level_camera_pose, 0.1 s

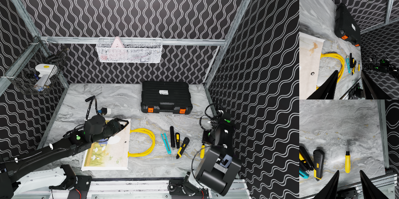R 353 805 337, 6 99 10, 94 -2 -34, 46. L -121 698 393, 65 45 61, 58 -81 -2, 49. Camera 893, 2 78 63, 100 -3 0
R588701334506599510594498466046 L470674348565545561558419498049

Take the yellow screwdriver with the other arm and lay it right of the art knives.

R587696332504600507594499466046 L470674348565545561558419498050
